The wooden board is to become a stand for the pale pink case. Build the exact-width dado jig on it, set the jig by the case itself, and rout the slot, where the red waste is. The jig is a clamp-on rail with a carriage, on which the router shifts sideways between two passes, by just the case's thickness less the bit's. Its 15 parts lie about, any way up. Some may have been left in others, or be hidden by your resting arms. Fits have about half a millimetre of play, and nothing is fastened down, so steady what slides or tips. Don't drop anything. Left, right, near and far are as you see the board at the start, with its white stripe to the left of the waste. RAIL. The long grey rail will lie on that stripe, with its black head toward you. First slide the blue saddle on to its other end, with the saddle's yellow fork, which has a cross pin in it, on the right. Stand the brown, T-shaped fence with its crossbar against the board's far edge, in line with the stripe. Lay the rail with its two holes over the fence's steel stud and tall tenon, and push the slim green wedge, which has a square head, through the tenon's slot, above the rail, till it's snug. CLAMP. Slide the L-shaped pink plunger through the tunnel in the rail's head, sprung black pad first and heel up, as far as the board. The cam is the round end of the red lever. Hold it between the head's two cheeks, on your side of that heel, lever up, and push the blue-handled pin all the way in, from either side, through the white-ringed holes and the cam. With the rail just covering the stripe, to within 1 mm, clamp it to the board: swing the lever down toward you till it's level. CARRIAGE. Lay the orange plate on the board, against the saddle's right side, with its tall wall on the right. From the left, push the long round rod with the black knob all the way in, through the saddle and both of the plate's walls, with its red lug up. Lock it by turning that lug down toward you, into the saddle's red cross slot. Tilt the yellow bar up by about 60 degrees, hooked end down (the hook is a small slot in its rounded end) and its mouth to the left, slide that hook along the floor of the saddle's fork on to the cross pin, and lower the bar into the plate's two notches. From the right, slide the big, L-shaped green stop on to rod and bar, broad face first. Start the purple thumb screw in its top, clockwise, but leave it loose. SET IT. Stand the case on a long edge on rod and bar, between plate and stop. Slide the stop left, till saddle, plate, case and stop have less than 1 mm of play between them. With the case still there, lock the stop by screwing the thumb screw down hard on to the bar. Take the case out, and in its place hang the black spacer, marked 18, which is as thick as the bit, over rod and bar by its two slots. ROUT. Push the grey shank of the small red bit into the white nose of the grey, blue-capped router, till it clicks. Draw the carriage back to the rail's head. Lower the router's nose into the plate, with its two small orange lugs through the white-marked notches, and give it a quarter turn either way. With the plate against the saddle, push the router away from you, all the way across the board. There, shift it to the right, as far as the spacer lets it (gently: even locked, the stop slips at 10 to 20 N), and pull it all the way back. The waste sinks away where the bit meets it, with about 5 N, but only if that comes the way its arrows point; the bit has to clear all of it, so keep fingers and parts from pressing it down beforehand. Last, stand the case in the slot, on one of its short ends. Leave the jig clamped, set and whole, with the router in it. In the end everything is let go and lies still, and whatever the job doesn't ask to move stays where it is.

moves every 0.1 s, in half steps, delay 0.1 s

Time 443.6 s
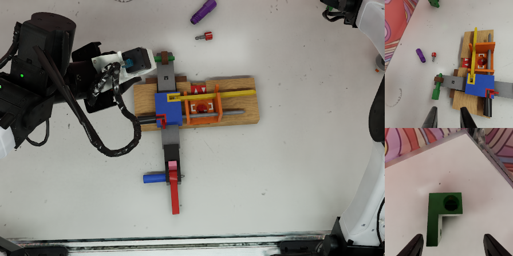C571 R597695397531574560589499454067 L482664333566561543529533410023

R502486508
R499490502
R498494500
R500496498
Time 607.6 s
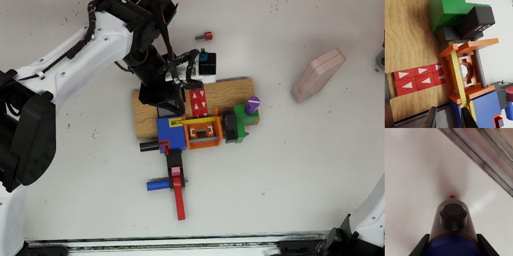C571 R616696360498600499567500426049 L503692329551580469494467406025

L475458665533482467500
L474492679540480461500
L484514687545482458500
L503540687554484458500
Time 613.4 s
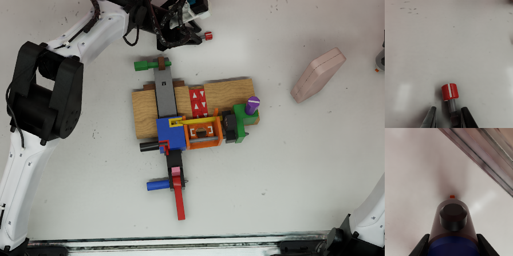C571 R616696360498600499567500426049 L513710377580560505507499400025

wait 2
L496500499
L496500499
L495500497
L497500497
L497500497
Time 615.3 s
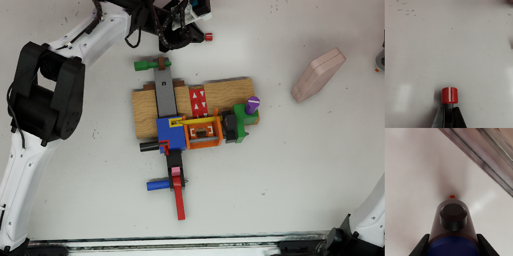C571 R616696360498600499567500426049 L514710376580560505507499400008

L500500500500500500495
L500498500500500500495
L500498500500500500505
hold
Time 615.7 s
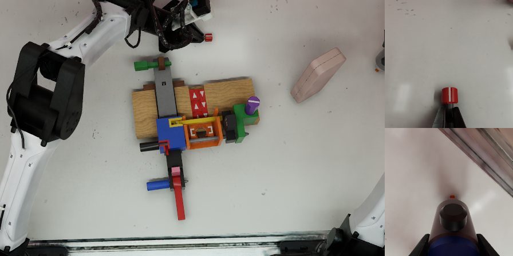C571 R616696360498600499567500426049 L514710376580560505507499400007

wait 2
L500488502
L501476504
L502454508506502499500
L508432515513502495500
L522386521531502490500
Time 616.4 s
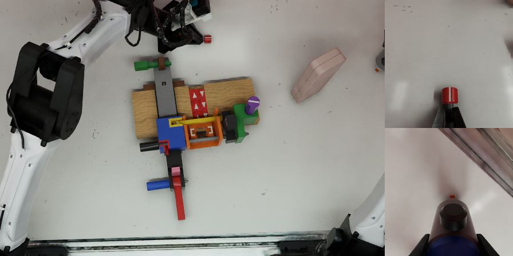C571 R616696360498600499567500426049 L513710375579561503507496400007

L533340527548504486500
L549302517565508488500
L565292503576512490500
L577310479582516496500
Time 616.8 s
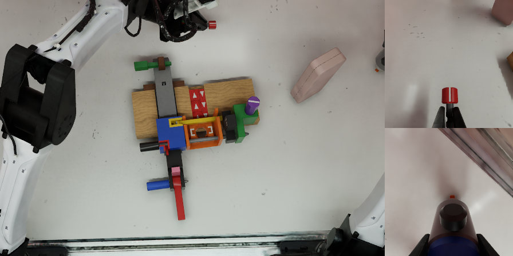C571 R616696360498600499567500426049 L516692376580559511506510401007

L580334466583516502500
L580362449583514512500
L578374442585512518500
L576392426587512526500
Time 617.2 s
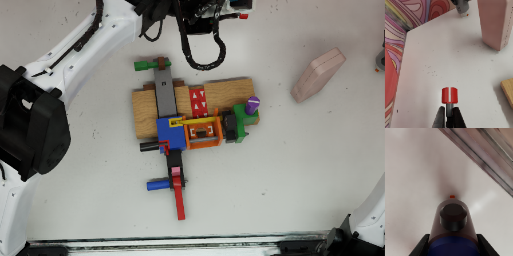C571 R616696360498600499567500426049 L529669365579557522494542410007

L574402414588514532500
L562434402587516545500
L555462396585516553500
L534506395578518565500
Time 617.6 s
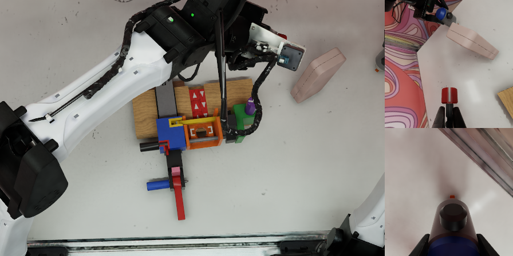C571 R616696360498600499567500426049 L543658344572561534473569433007

L518536399573518573500
L499560412567520580500
L488570418564522583500
L479582431558526585500
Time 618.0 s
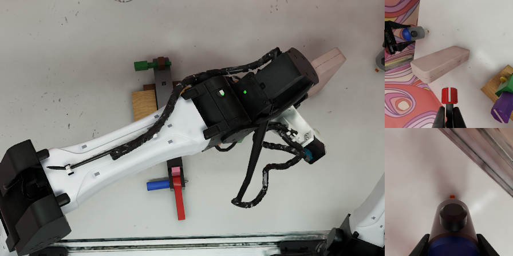C571 R616696360498600499567500426049 L549666320553573544436568464007

L473604439553526588500
L463638451541526593500
L457662459534526597500
L451662475524520589500
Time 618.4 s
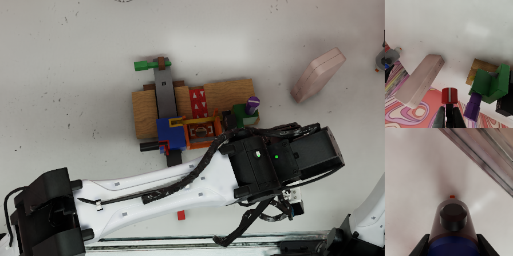C571 R616696360498600499567500426049 L546680306529579554409540490007

L451650485515516579500
L465596500510508549500
L484548510509504527500
L501508514508502508500
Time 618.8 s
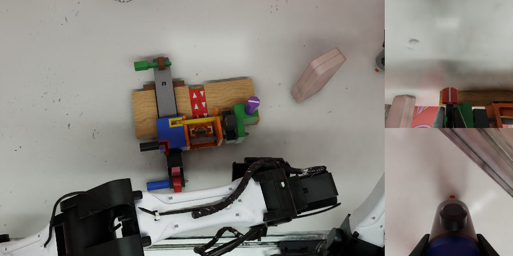C571 R616696360498600499567500426049 L537702301502583556400504499007

L511498512506502501500
L513498511506502499500
L515500511506502499500
L513500509
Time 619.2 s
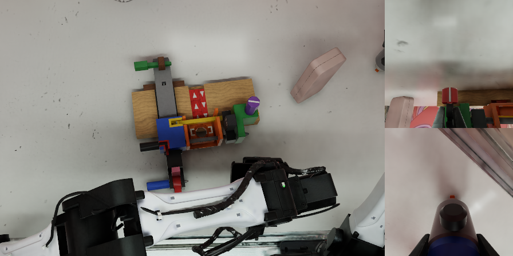C571 R616696360498600499567500426049 L537702302501582558400502500007

L510506506
L503512503
L500510502
L502504501
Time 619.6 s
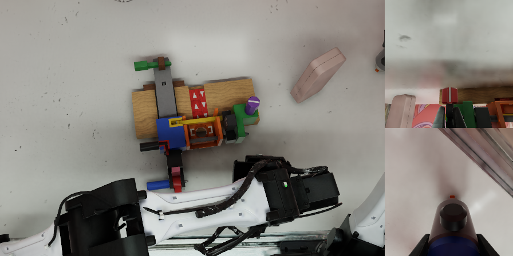C571 R616696360498600499567500426049 L538702303501581559400501500007

hold
hold
hold
hold
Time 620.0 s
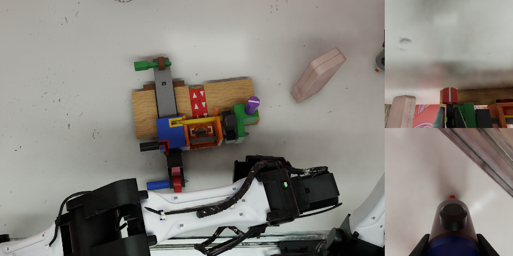C571 R616696360498600499567500426049 L538702303502581559400502501007

hold
L500506500
L500512500
L498512500
L498518499
L494524499
L491526498
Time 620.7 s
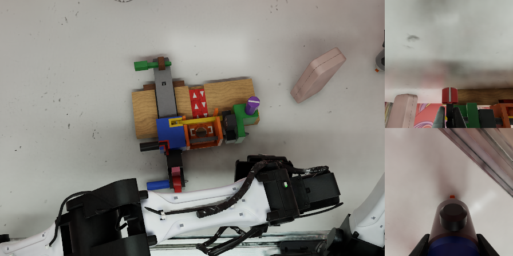C571 R616696360498600499567500426049 L539702303503580559400504501007

L489530499
L491530498
L491526498
L489522499
